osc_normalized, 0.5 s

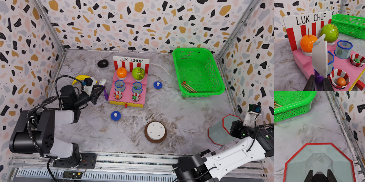R 156 -436 178, 66 -16 -73, -26 -96 -3, 20. L 346 202 138, 70 -70 -15, -70 -71 2, 12. Camera -102 14 843, 53 0 -85, 4 -100 2

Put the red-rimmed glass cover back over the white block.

[0.342, 0.086, 0.225, 0.006, 0.023, 0.037, 0.72, 0.006, 0.001, -0.045, 0.000, -0.025, -0.001, 0.90]
